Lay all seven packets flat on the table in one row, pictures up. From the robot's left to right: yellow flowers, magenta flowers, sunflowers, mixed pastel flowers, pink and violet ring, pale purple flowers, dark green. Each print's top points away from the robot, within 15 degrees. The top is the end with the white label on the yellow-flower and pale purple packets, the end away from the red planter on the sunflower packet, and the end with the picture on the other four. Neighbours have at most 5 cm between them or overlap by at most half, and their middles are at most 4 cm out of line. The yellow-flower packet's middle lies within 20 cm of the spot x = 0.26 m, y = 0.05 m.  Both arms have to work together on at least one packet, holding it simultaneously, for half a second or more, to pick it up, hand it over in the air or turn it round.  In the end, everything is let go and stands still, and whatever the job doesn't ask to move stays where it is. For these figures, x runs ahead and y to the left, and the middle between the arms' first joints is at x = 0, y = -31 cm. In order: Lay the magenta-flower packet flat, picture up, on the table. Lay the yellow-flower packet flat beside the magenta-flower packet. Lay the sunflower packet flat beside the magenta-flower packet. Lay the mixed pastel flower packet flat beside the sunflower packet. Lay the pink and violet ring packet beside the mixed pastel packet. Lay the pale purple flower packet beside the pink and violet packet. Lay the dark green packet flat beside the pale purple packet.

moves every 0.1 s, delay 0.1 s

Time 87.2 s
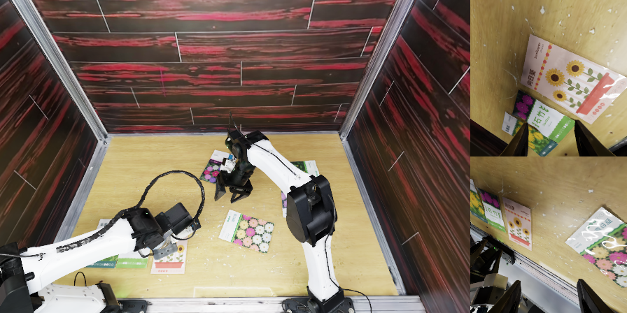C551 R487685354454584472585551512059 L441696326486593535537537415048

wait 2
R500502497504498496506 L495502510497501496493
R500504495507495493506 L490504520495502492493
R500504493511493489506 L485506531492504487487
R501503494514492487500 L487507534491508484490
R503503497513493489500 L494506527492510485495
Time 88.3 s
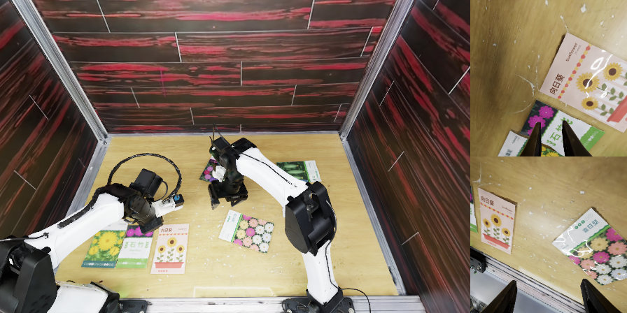C551 R486687349476596484590528533067 L429700345508598519546513412023

R505504500515493487507 L497505529492512481491
R505503501514494489500 L498504525493511483495
R505504500515493487500 L497504521492510484500
R505504501517492485500 L499503516492510484500
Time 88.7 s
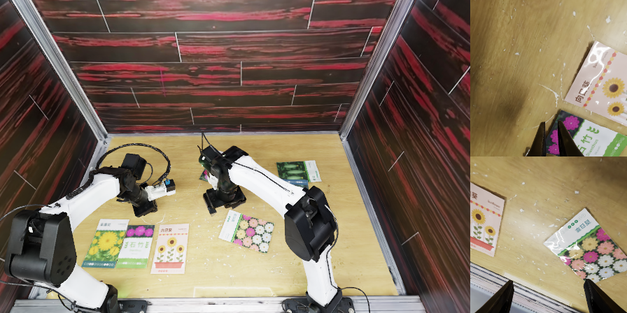C551 R486688346488599495589513543073 L425701357523597512542502409014

R504504500519490483506 L500502512492509485500
R504504499520489482506 L499503507493507487500
R505503501521490482507 L504501496494506491500
R506503502522490482500 L506500492495505493500
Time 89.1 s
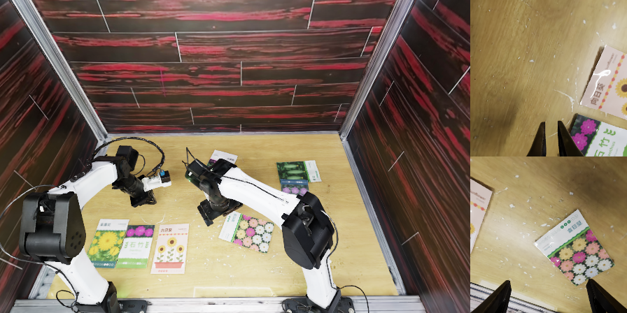C551 R486690343504599511583491555080 L423702363533594507538494408014

R507502503522491482505 L520500489496508493500
R506501503523490482500 L532500490497512492500
R506499505522491484505 L543501490497515491500
R505498506521492485500 L551501490498518490500
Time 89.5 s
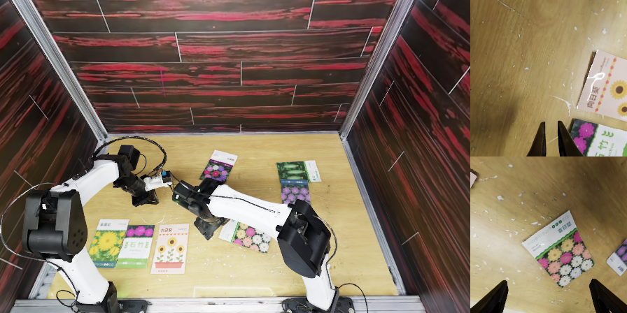C551 R486692340518594530571467562086 L429702363537593504530492405014

R505496507518494488500 L547501490498517491500
R504496507518494488500 L546501490498517491494
R504498505517494487500 L547501491498517491494
R504499504517494487500 L545501491498516491500
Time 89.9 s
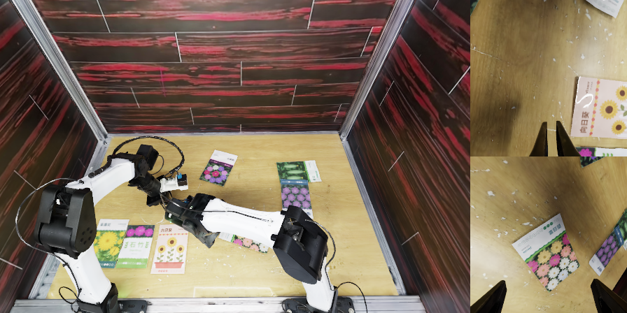C551 R486692339525586545561450561088 L443702361542591497513491401008

R503500503517494487507 L546501491497516491500
R504502503517494486507 L547501490497517490500
R504502504516495487500 L545500491497516491500
R503504503517495486500 L545501488497517491500
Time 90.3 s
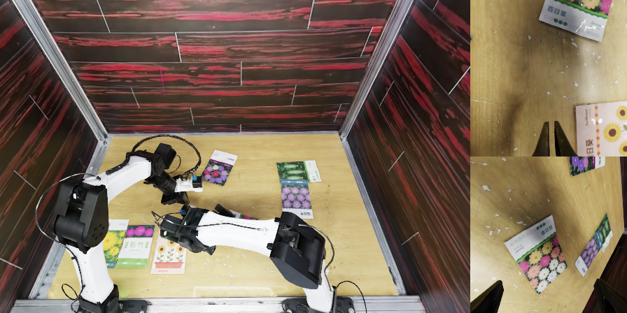C551 R486691337529576558549436559095 L457703361546588491496492400008

R503506503517495485500 L545501487497517491500
R503507502516495486500 L543501487496516491500
R503506502517495485500 L544501486496517492500
R503504502518494486500 L544501486496518492500
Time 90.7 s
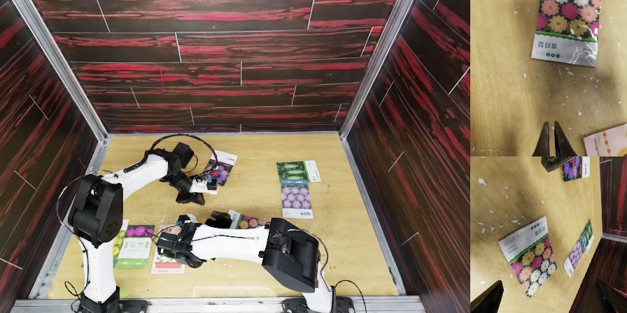C551 R486692335532566568539426555095 L469703361549586485482494402008

R503503502517494486500 L541501485496517492500
R503503501517494485500 L542501484495517492492
R502503501518494485500 L542502483494518492492
R503503501517494485500 L540501485494517493500
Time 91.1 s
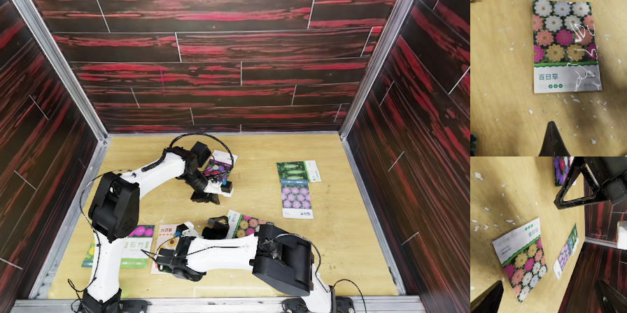C551 R485693334533552579526415545095 L485703361552583478464498407000

R505507501514495486500 L539502483494517493500
R505509503512496489500 L534502481494515494500
R504510504510497491500 L529502482494514495500
R503511503508498493500 L523502482493512496500
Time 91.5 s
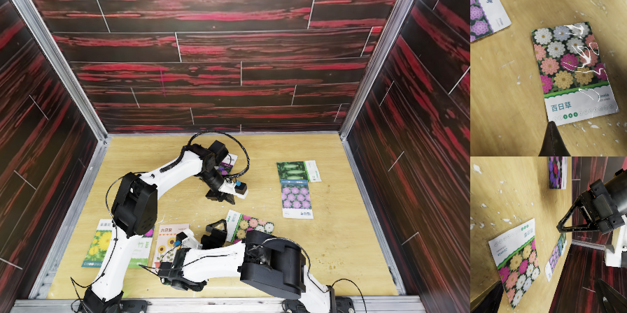C551 R486695333533543584517410539095 L496703360552580472451501413000

R500511503507498495500 L515508484493509497500
R500512503506499496500 L509512484492507498500
R501512503505499496500 L505515484492505499500
R501512503505499496500 L505513486493505498500
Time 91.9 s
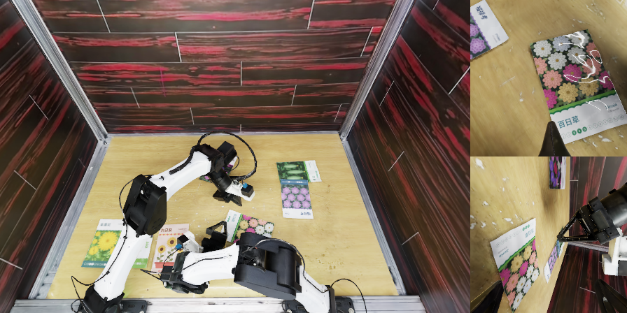C551 R486698333533539586514408537095 L501705359551579467445501417000

R501509503504499497500 L505509487494504498500
R501507503504499497500 L504508488495503498500
R501505503504499497500 L504509489495503498500
R501504503504499496500 L503512489495502498500
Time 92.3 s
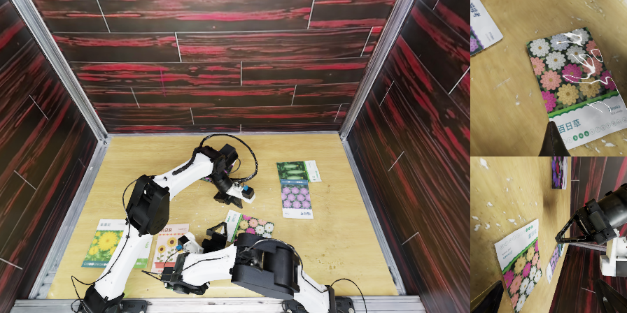C551 R486699333533539586515408536095 L502707359551579466443501418000

R501503503504499496500 L503513489495502498500
R502503503504499495500 L502513488494502499500
R502504503504499495500 L501511488494502499500
R501503503504499496500 L501510487494502499500
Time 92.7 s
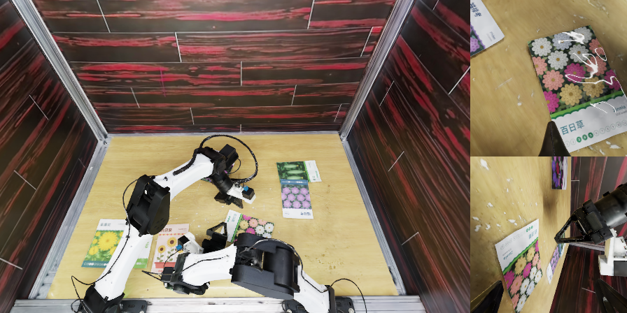C551 R486699333533539586515408536095 L502708359552579466443502418000

R502504503504499495500 L501509487494502499500
R502504503504499496500 L501509487493502499500
R502504503504499496500 L501509487493502499500
R502504503504499495500 L501508486493502499500
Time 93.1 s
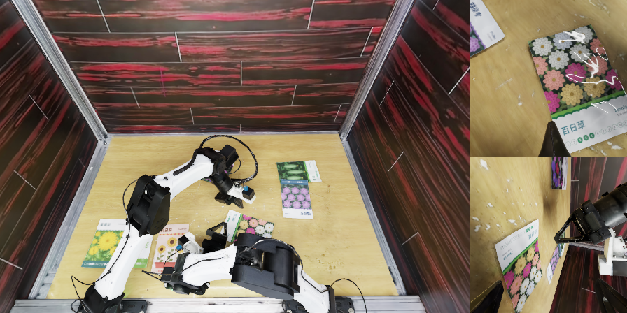C551 R486699333533539586515408536095 L502708359552579466443502418000

R501503503504499495500 L501508487493502499500
R501503503504499495500 L500508487494502499500
R501503503504499496500 L500508487494502499500
R501503503504499495500 L500508487494502500500
R501503503504499495500 L500508487494502500500
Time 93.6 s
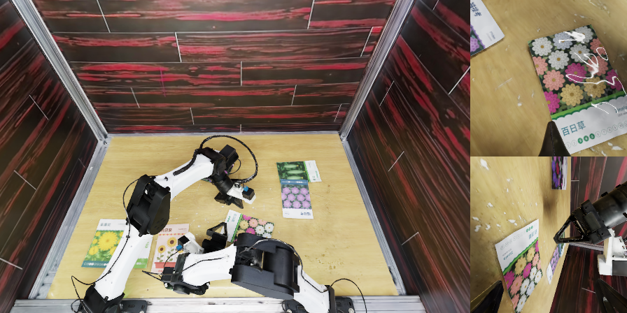C551 R486699333533539586515408536095 L502709359552579466443502418000

R501503503503499495500 L500507487494502499500
R501503503503499496500 L500507487494502499500
R501503503503499496500 L500507487494502499500
R505509502503497495500 L502520483494502500500
R509515502504495495500 L503533479493502500500
R508518503503496495500 L503536482495502500500
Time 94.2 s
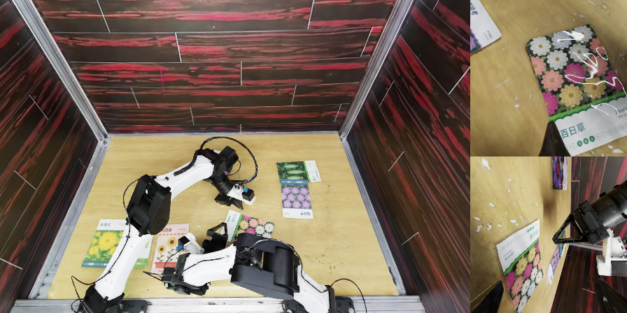C551 R488702333533539586512408537095 L502713357551578464443499418000

R502515505504497498500 L505531489497501498500
R496511507504498500500 L502526497498500498500
R498514507504498499500 L498524500497500498500
R502516508504499497500 L495524500497500499500
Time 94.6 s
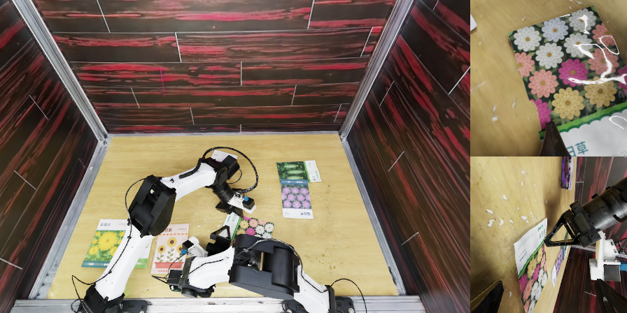C551 R488706333530539587514408537095 L503718355552577463442501419000

R503519509504499496500 L493526498496500501500
R504515509504499495500 L492526497496500502500
R505510511504499495500 L492526496497501503500
R509508520502501496500 L492525496498501504500
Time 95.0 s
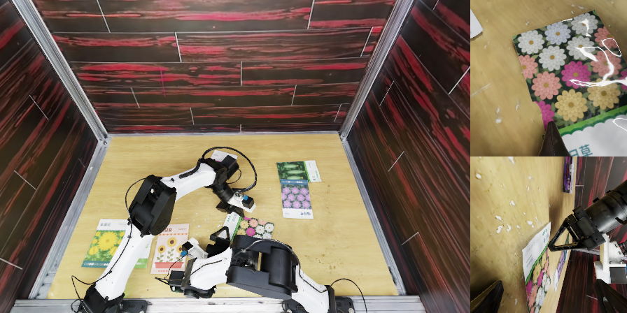C551 R487708333528537588512407535095 L503718355554575462442501419000

R513507529501501496500 L492525496498501504500
R516505536500502498500 L492524496498500504500
R515503539 L492524496498500504500
R506499527 L494519494498500505500
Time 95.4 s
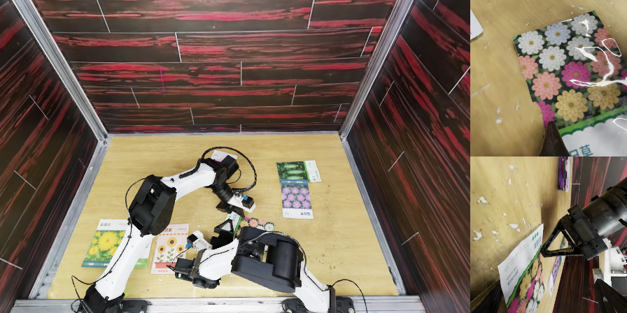C551 R492708343531535589511406533095 L504718356555574462442502419000

R499495514 L495515493498501506500
R496495506500499499460 L494515493498500506500
R499496504501500499460 L494514493498500506500
R499495504502500500460 L494500492498500507500
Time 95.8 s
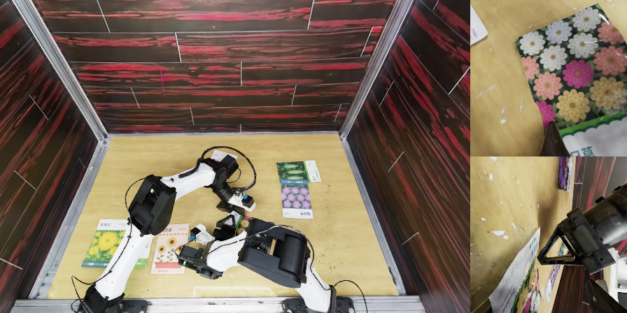C551 R492708345530537588509407536057 L504718356557574463442503419000

R500494505502501500460 L494487491498500507500
R500494505503501501460 L494474494497500507500
R500495504503501501473 L494461497497500506500
R500495504503501500490 L484463505505498505514
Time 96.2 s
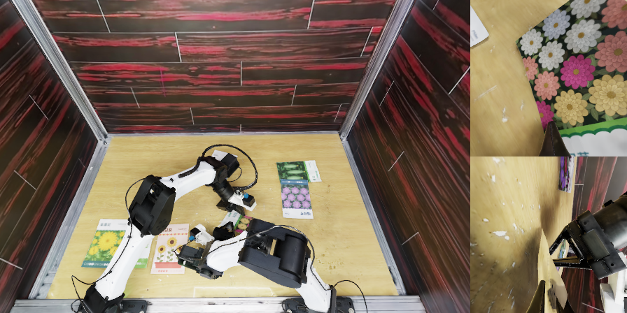C551 R492708345529538588509408537004 L505712357555575464442503419000

R501493505504501500500 L469477507511495508510
R501493505504501500500 L458487509516493509517
R501493505504501500500 L459484522522491507509
R502493505504501500498 L462481532527489505516
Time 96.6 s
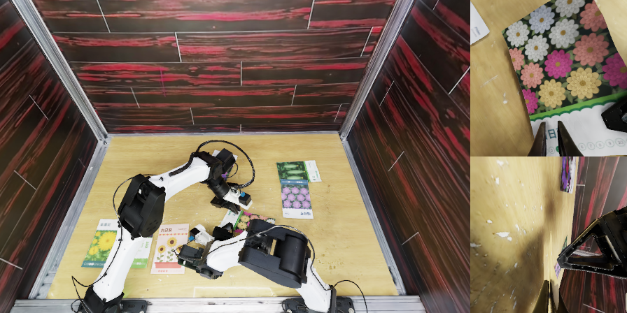C551 R492708345529538588509408537004 L495708357549583473444505417019

R502494504504502500498 L465483534528488504510
R503479504504502499498 L465485533528488504515
R503464504504502499498 L466486533527487504510
R502465505504502500498 L477487528521490502506
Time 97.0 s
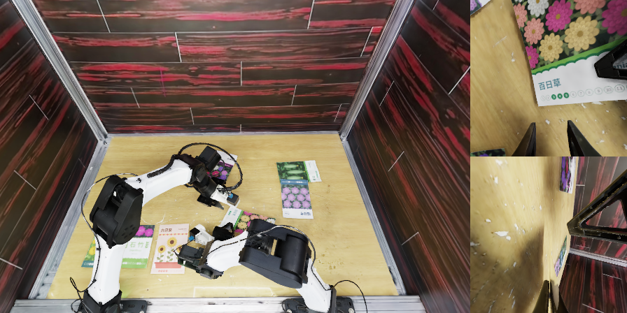C551 R492706345529538588508408538004 L484706363545589498451523416038

R498467502504496501498 L476485529521489502511
R498476498503490499498 L474485529523487502510
R498485494502484497498 L466485529524485503515
R491490492501479497498 L464480532526483503510
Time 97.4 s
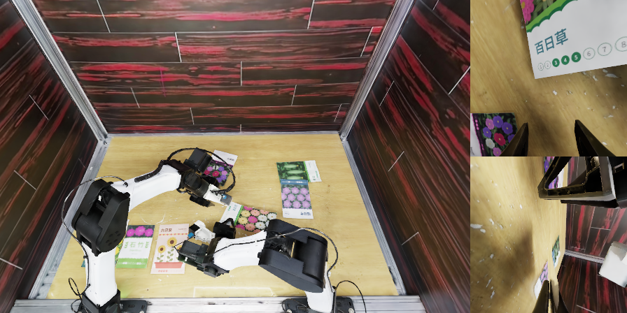C551 R493697344523538590506407537004 L476706368540590518458536417053

R483494491500475498498 L465478536528482502513
R479495492499475500498 L467478534527482501508
R479494495500480501498 L475481528521486500500
R479493496500482502498 L479480527519487499500
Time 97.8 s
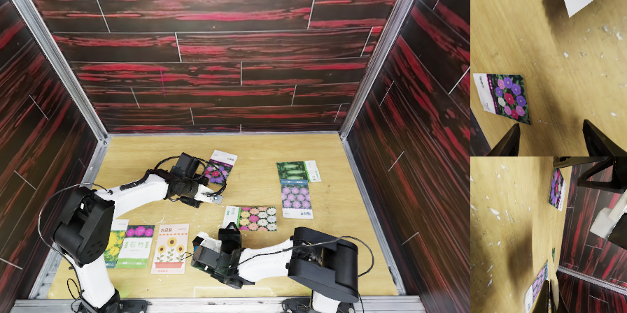C551 R492697340503539592493408539004 L466704374533585541467551421066

R481495496500484502498 L481480524518488499500
R485497495500485502498 L480482520516488499500
R486496495500487503498 L481482518515489499500
R487496497501490503498 L486482517513491498500
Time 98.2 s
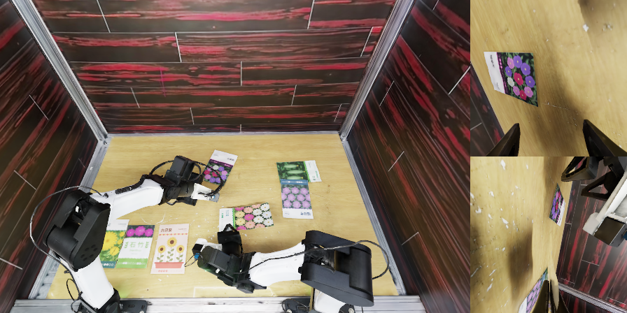C551 R489697338490541591487409539004 L462703378528580553472559424066

R487495497500490503498 L487482515511492498500
R488495496500490503498 L488483513511493498500
R489496495500489503498 L487483512511492498500
R490496495500488503498 L487484511510492498500
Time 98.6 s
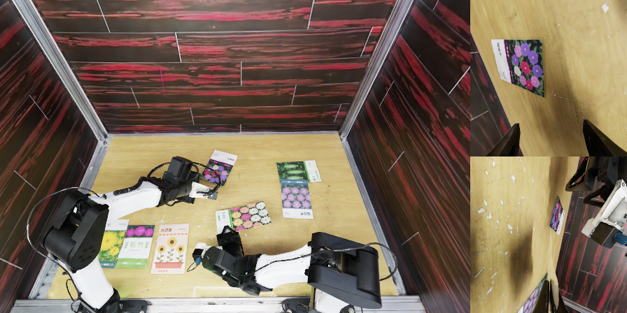C551 R488696337482541589483409538004 L459702381525577559475564427066

R489496495500488503498 L487483512510492498500
R490496497500491503498 L489484511509494498500
R491495500500495504498 L491484509508495498500
R493496502500498504498 L494485507507496498500
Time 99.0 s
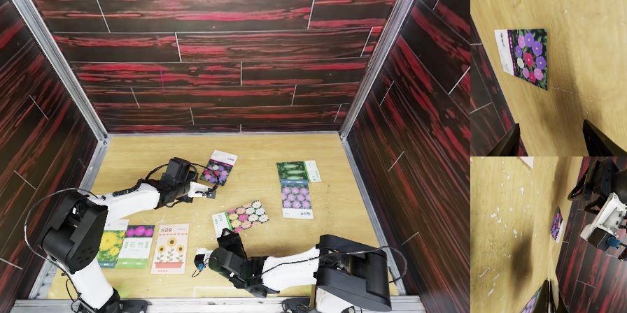C551 R486696334473542587479410537004 L457701382522575563477567429066

R495497503500499504498 L495486506506496498500
R496496503501500504498 L495487505505497497500
R496496503501500504498 L495487504505497497500
R497497503501500503498 L496487504505497497500
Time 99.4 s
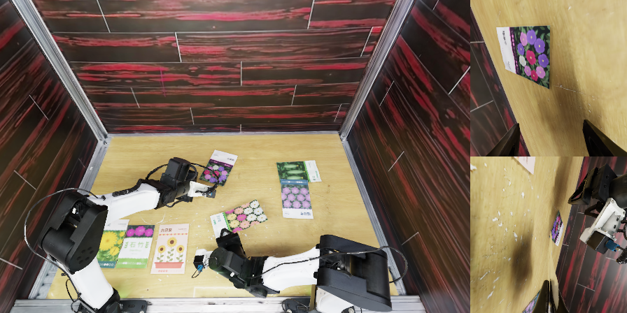C551 R485696334472542586478410537004 L457701383522574564478567430066

R498497503501501503498 L496487504505497497500
R498497503500501503498 L496487504505497497500
R498497503500501503498 L496487504505497498500
R498497503500501503498 L496487504504497498500
R498498503500501503498 L496487504504497498500
R498498503500501503498 L496487504504497498500
R498498503500501503498 L496487504504497498500
R498498503500501503498 L496487504504497498500
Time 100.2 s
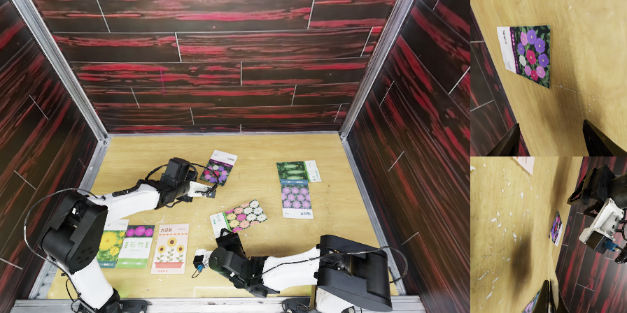C551 R485696334472542586478410537004 L457701383522574564478568430066

R498498503500501503498 L496488504504498498500
R498498502500500503498 L497492503503498498500
R497498502500500503498 L498498502
R498498502
